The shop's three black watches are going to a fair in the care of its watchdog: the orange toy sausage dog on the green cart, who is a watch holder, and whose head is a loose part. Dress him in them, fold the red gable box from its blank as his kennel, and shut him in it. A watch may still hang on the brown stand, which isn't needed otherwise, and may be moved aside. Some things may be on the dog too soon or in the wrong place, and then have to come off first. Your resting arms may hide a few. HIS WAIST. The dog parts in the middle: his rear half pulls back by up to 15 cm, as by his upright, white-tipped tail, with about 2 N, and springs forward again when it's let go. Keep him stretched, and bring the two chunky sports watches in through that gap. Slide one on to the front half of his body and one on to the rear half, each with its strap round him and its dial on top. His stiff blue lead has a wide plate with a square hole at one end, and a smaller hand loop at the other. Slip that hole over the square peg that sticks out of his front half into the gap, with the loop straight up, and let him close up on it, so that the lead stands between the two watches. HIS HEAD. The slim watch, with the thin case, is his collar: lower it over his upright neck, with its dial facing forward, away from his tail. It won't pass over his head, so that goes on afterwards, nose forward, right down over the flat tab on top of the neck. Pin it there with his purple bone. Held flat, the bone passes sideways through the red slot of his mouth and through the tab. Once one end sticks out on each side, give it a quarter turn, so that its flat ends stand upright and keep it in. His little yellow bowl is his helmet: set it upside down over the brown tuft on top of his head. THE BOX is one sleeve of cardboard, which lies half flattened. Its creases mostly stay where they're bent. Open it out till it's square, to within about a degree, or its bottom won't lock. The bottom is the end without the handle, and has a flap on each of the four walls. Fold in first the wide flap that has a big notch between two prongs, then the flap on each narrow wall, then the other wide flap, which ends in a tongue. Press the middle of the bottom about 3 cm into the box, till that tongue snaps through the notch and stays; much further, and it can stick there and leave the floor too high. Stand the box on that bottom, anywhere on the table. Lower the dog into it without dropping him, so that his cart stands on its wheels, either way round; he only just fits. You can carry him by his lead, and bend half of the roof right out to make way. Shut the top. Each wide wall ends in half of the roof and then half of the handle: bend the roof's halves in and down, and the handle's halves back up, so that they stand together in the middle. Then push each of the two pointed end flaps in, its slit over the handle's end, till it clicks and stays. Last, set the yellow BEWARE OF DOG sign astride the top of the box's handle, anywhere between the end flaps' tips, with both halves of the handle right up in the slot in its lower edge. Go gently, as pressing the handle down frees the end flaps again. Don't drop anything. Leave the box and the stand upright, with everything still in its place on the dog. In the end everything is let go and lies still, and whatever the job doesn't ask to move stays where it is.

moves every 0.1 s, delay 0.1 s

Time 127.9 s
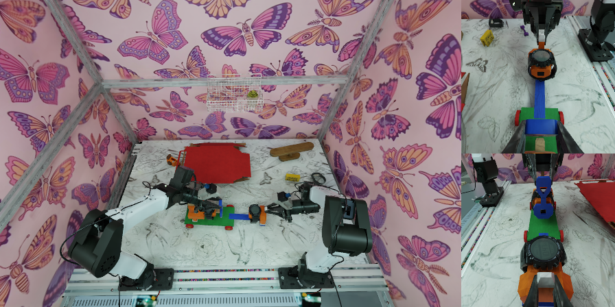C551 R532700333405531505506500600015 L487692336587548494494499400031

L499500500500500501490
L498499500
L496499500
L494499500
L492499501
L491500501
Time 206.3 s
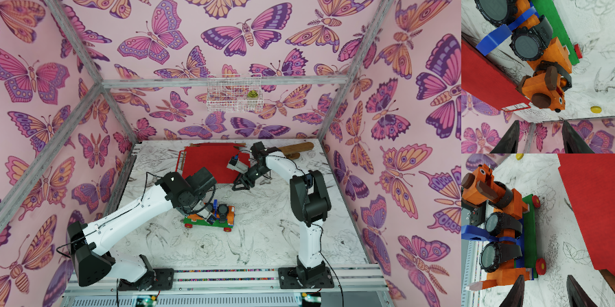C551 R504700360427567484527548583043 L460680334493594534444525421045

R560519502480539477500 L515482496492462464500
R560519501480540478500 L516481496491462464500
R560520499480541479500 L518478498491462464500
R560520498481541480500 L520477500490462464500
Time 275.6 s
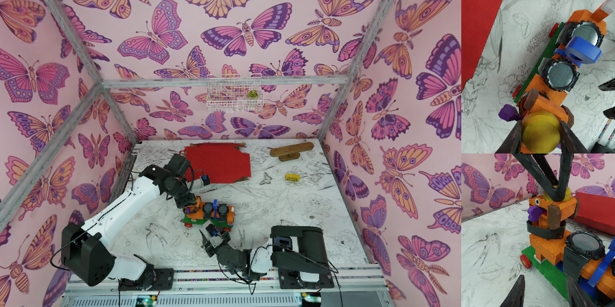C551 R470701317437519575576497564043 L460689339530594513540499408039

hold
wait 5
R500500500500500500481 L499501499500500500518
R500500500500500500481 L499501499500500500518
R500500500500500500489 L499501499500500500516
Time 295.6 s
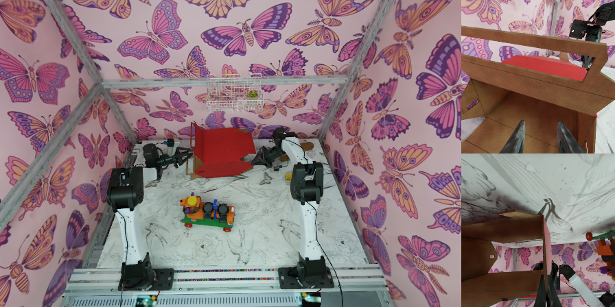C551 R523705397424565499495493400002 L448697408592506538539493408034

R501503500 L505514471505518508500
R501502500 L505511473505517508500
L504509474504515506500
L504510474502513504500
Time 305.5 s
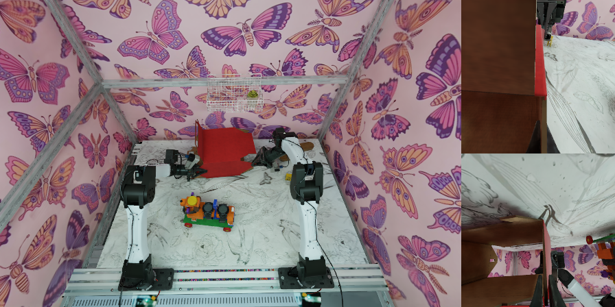C551 R525709396428569497494490401023 L467715392598519506508491401002

R495488504502500506500
R493486505503500507500
R492485506503500508500
R491484500503501509500
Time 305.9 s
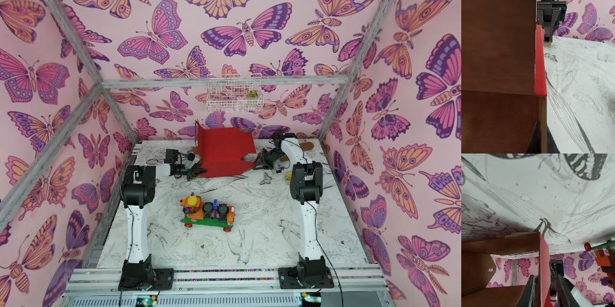C551 R526710395430571497494490401023 L468715392598519506508490401002

R491483494503501509500
R490480489503501509500
R490465492508501510500
R495449501512501510500
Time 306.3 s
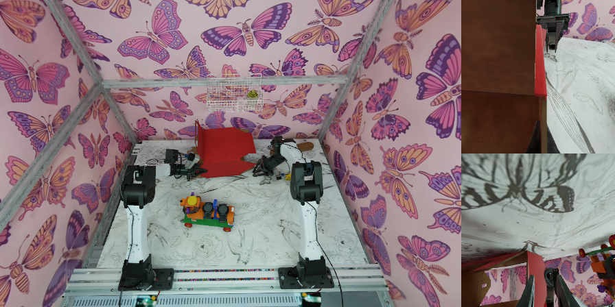C551 R526717388431572490494481402023 L468715392598519506508490401002

R503442506513501510500
R513440510513500511500
R520439508513499511500
R518442507522493512500
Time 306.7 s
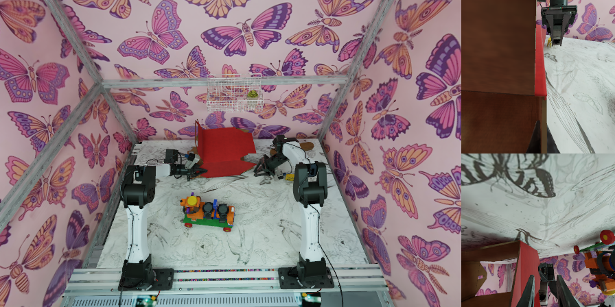C551 R530711387431572493496486401023 L468715392598519506508490401002

R508445503531487513500
R496450498542479514500 L500500498
R489454497550475515500 L500499497
R487458502556472515500 L499495494499500500498
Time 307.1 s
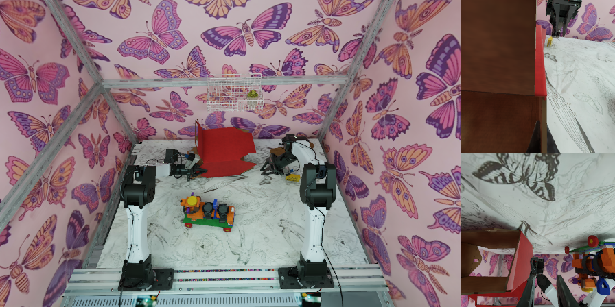C551 R535706382429571497512508401023 L468714392598519506508490401002

R487459506561471515500 L498491490497500500498
R487459509564470514500 L498484485495499500498
R487459508565470514500 L497477481493499500498
R487458509566470512500 L496468479491499500498
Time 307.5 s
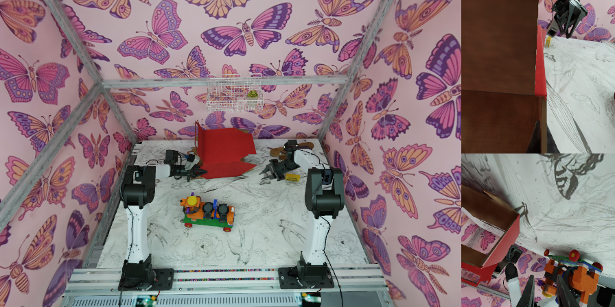C551 R533706377426567506538548421023 L467714389598519505507488401002

R488457509567470511500 L495463479490498500498
R488457509568471510500 L495460477490498499498
R489456509569471510500 L493457476490498499498
R489456509569471509500 L491455478489498499498
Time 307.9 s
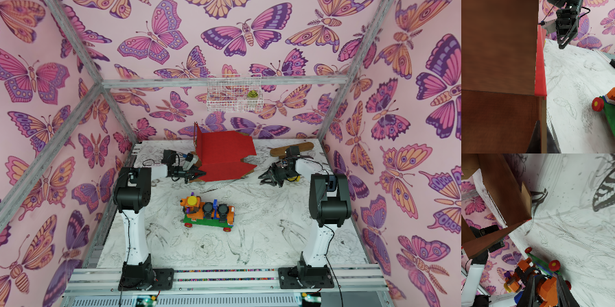C551 R531707373422560516555579472023 L467705382598520503509474404002

R490455510569471508500 L490455479489498498498
R490454509570471506500 L489456478487498498498
R490454508571472505500 L489457477486498498498
R490453507571472505500 L489459478485498498498
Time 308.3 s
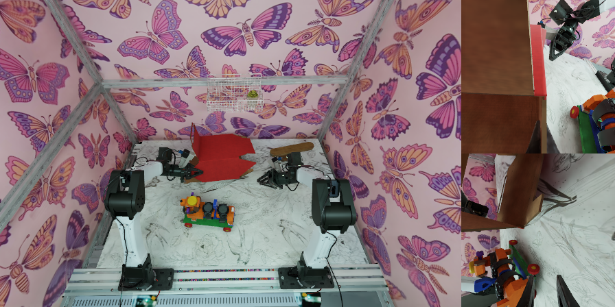C551 R530707372419554523558579520023 L464696378598519503510463408002

R491453507571472504500 L489459479485498498498
R491452507571472503500 L489461482485499498498
R491452506572473502500 L490462483486499498498
R491451505572473502500 L490465484487499498498
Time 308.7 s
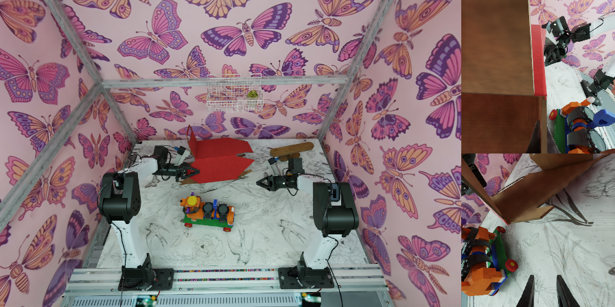C551 R529707370416545528551553568023 L462688374598518501510448415002

R492451504572474501500 L491469483487499498498
R492450504572474500500 L491471485489499498498
R492451503572475500500 L492473486490499499498
R492451503572475499500 L493476488492499499498
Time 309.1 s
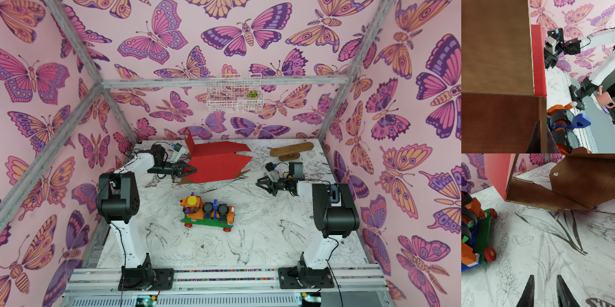C551 R527706371413536533536504593023 L460683372599517500510438423002

R493453502571476498500 L494479490493499499498
R493457502571476498500 L495483491496499499498
R493461500570476497500 L496486493497499499498
R494466500568477496500 L496488494
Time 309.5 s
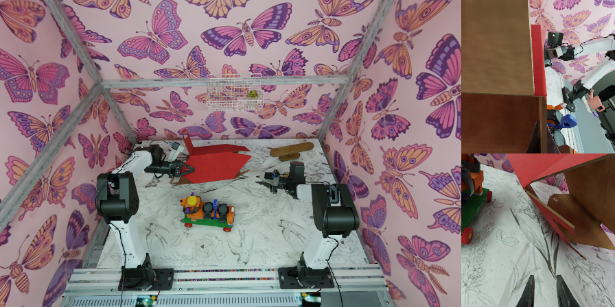C551 R526702372410525535518449584023 L459680370599516499510432427002

R494468499567478496500 L497488495
R494469499564479496500 L497489496
R495471497561480496500 L497490496
R495472496555482497500 L497490497
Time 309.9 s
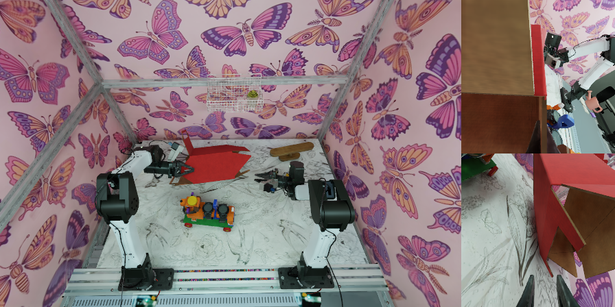C551 R525701374407518533501413549023 L458680370599516499510431428002

R496472496549483498500 L497490497
R496472495540485500500 L497490497
R496473494533486501500 L497491497
R497472494525487502500 L497491497
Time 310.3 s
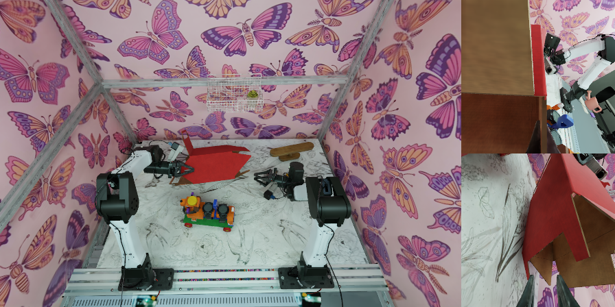C551 R525701376406513532493402518023 L458679370599516499510431428002

R497474493519488502500 L497491497
R498475493514489503500 L497491497
R498475494512489503500 L497491497
R498475494511490504500 L497491497
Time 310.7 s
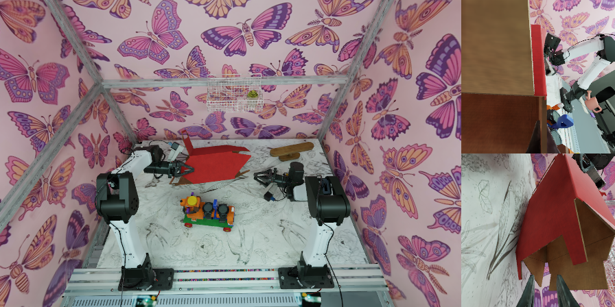C551 R525701375406512531491401511023 L458679370599516499510431428002

R498475494510490504500 L497491497
R498476494509490504500 L497491497
R498477493508490504500 L497491497
R498477493508490504500 L497491497
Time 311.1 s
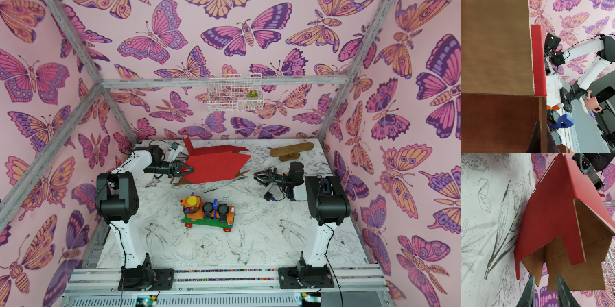C551 R525700376406511531491401509023 L458679370599516499510431428002

R498477493508490504500 L497491497
R498477493508490504500 L497491497
R498477493508490504500 L498491498
R499479494508491503500 L499491498
R499483494505493503500 L499492498
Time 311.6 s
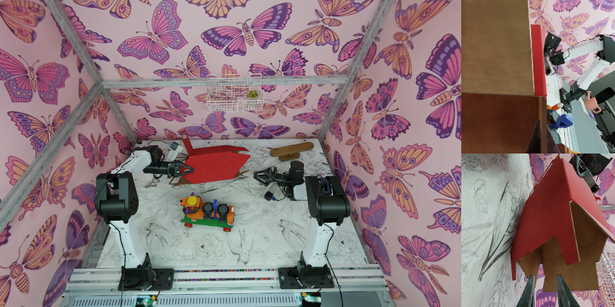C551 R524698376404509528492400504023 L458679370599515499510431429002

R500488493503494502500 L500492498
R499491493502495502500 L500492498
R499492494502496502500 L500492498
R500492495502496501500 L500492498
